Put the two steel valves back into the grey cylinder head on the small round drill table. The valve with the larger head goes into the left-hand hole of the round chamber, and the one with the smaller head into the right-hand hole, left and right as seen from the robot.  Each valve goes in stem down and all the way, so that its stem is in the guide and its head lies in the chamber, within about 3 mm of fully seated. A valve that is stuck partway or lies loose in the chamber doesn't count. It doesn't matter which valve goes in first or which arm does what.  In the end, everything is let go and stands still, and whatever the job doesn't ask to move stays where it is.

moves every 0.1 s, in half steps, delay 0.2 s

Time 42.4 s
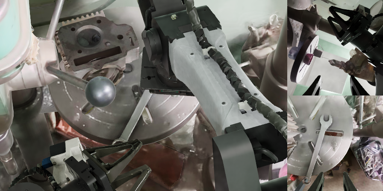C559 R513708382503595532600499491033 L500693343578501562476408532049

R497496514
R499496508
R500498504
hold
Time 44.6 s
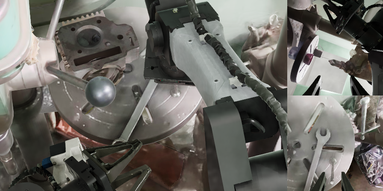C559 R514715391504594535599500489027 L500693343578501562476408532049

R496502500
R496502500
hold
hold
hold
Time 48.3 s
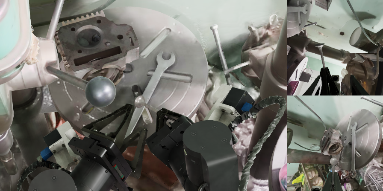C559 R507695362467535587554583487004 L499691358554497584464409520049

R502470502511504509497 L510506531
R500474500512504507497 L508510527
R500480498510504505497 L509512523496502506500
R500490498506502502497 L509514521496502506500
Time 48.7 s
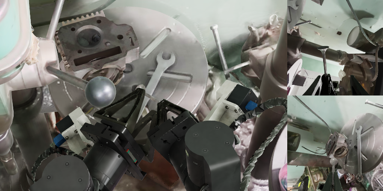C559 R507691364467529590549586490004 L502689363553494584461409517049

L509516521496502506500
L511516521496502506500
L509516521496502506500
R500504500 L505514514496502506500
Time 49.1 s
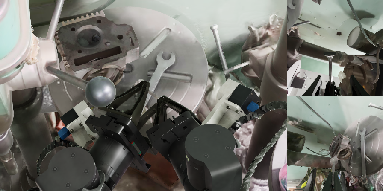C559 R507689363468525591547588492004 L504688365553494585461409517049

L501514510496502506500
L500514506496502506500
L500514506498502506500
L500512506
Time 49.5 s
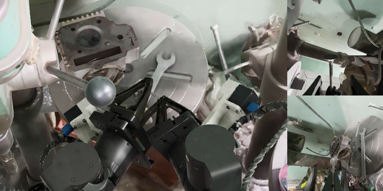C559 R507689363468525591547588492004 L505689367553494585462409518049

L500512506
L498510506
L500508504
L500504502
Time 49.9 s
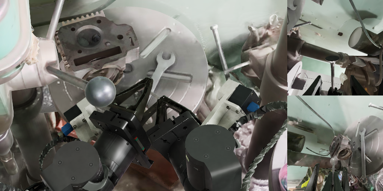C559 R507689363468525591547588492004 L505690367553495584463409519049

hold
hold
hold
hold
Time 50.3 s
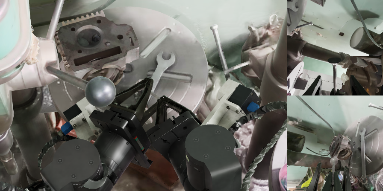C559 R507689363468525591547588492004 L505691368554497584464409519049

L500502502500500498460
L500504502500500498460
L500502502500500498469
L500498500500500498490
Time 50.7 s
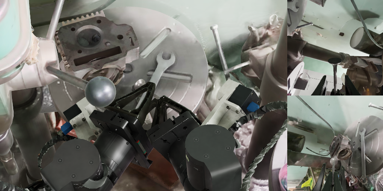C559 R507689363468525591547588492004 L505691368554497584465408519021

L500496498500500498494
L500496498502500500494
L500498498502500500494
hold
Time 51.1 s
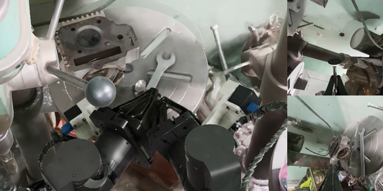C559 R507690363468526591548587492003 L505691368554497584464409520006

hold
hold
L500498498502500500514
L500498498502500500507
L500498498500500500505
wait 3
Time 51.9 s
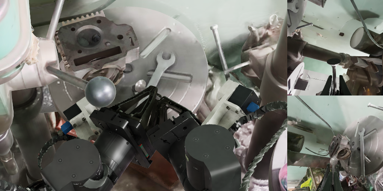C559 R507690363468526591548587492004 L505691368554496584465408519014

hold
L496502504
L491504507
L492504505
L494504506
L494504504
L496504502
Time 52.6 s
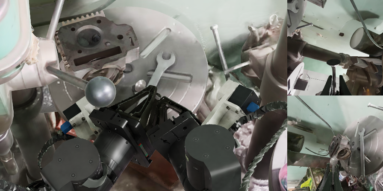C559 R507690363468526591548587492004 L505691368554496584464408519014

L496504502
L496504502
L496504502
L496504502
L498504500
L498504500
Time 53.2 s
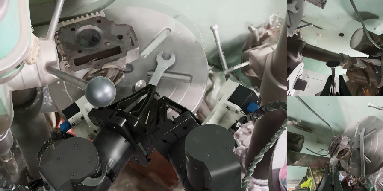C559 R507690363468526591548587492004 L504691369554496584464409519014

hold
hold
hold
hold
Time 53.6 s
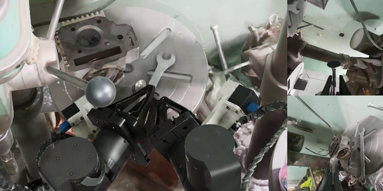C559 R507690363468526591548587492004 L504691369554497584464409520014

L500502500500500500487
L500504500500500500487
hold
hold
hold
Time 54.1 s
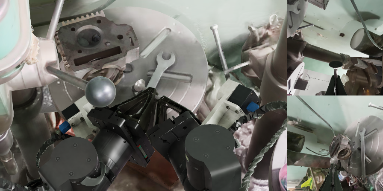C559 R507689363468525591548588492004 L504692369554497584464409520004

hold
R502502500498500500540
R502502500498500500540
R500500500500500500540
R498500500500500500519
R500498500500500500512
hold
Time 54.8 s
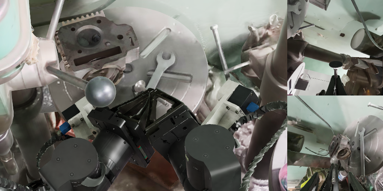C559 R507690363468526591548587492053 L504692369554497584464409520004

hold
hold
hold
R506488494507488492500
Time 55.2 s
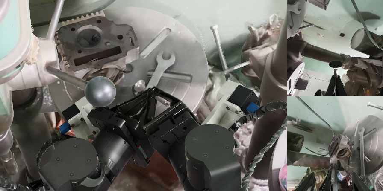C559 R507690363468526591548587492060 L504692369554497584464409520004

R513480489513476483500
R513474491516464475500
R501476492516454469500
R484486493514446467500
R478492495514442465500
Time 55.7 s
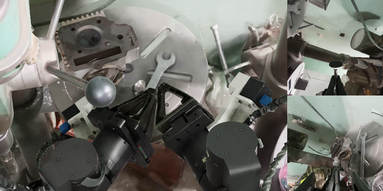C559 R511685363463522590552585500060 L504692369554497584464409520004

R474502494514440465500 L500498500524498536497
R474508492514440465500 L500498500546496569497
R475510490516442467500 L500498500566494600497
R475510490516442467500 L500498500575492615497
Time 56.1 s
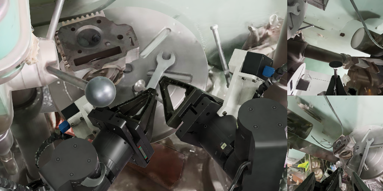C559 R511682365447523582562576519060 L504692369554497584470406516004

R474512492518444467500 L500498500580492623497
R476512494520446467500 L500500500582492628497
R476516496522448469500 L502498498584492630497
R478518499522448469500 L502500498584492632497
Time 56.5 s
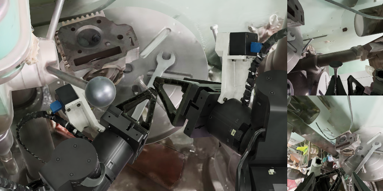C559 R509680366432526569566563541060 L504692369554497584520403484004

R478522501522450469500 L502498498586492632497
R478524501524450472500 L502500498586492632497
R478528497522450471500 L502500498562494596497
R478530495518452473500 L502500498540496563497
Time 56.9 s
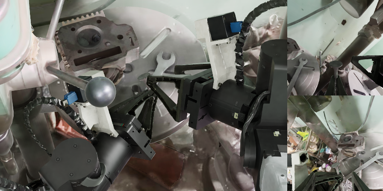C559 R507680369422529556563547562060 L504692369554497584569445454004

R483528489511462481500 L502502498520498533497
R483530485507468484500 L502502498511500519497
R483534483505470486500 L502502498507500511497
R483534489503470486500 L502502498503500508497
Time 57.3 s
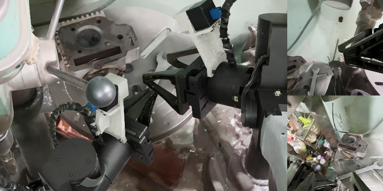C559 R505681371418535545555531578060 L504692369554496584582478447004

R481532491503470488500 L502502498
R483528487499476492500 L502504498
R485524481496484498500 L502502498
R489522481494488502500 L502502498
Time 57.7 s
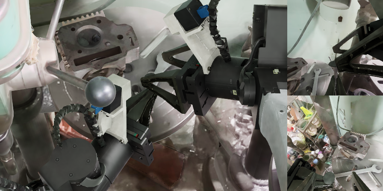C559 R504682372416540538549522585060 L504692369554496584583483447004

R491520483492492503500
R491518485492492503500
R491518485492492503500
R491516489492494503500
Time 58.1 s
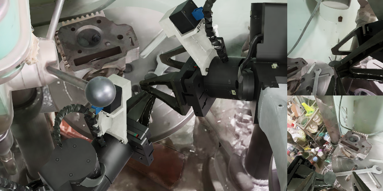C559 R503683372416541535546520586060 L504692369554496584583483447004

R495512492494496504500
R496506494
R498502496
R500504498
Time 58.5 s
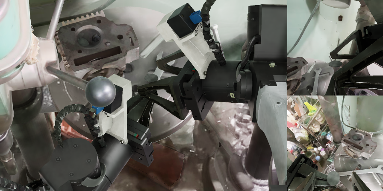C559 R502685370414541532544524587060 L504692369554497584583483447004

R500504498
R500504498
R500504498
R500502500
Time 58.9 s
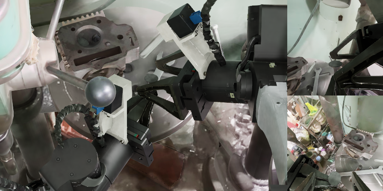C559 R502685370414541531543524587060 L504693369554497584583483447004

hold
hold
hold
R502500502500500500460
R504502504500502500460
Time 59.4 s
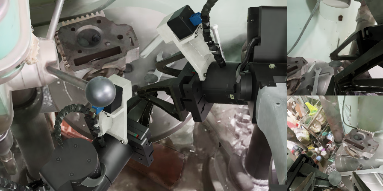C559 R502685370414541531543525587060 L504693369554497584583483447004

R502502504500502500460
R500500500500500502479
R500500498498500502482
R500500498498500502483
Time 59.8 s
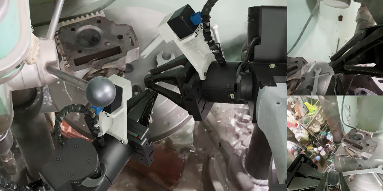C559 R502685370414541532544524587019 L504692369554497584583483447004

R500500498498500502483
hold
L500498500502500500537
L500498500502500500537
L500500500500500500525
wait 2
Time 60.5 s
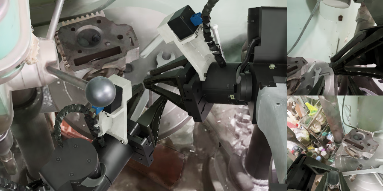C559 R502686370414540531543525587019 L504693369554497584583483447039

hold
L486500475
L469502450
L455502429
L466490444
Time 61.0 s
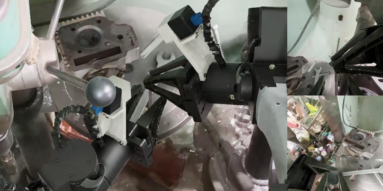C559 R502686370414540531543525587019 L502694367554498584583483447039

R489500519511498491490 L482484473506500494500
R480500537519496483490 L492484493504498494500
R470498556528496476490 L496492498
R469492568536496470490 L496498498
